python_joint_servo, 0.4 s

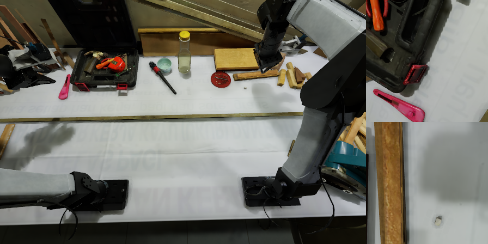R joints 3 133 126 -79 20 88, 468 -339 129, 8 -34 -94, -99 -9 -5, 40. L joints 30 99 90 -61 20 96, 369 459 204, 45 -13 -88, -84 -38 -38, 35. Camera 63 10 539, 36 -1 -93, -2 -100 0
right.servo_j([0.058, 2.327, 2.193, -1.378, 0.347, 1.536])
right.gripper.move(0.040)
left.servo_j([0.531, 1.727, 1.568, -1.057, 0.353, 1.671])
left.gripper.move(0.035)

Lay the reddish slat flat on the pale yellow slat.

finish()
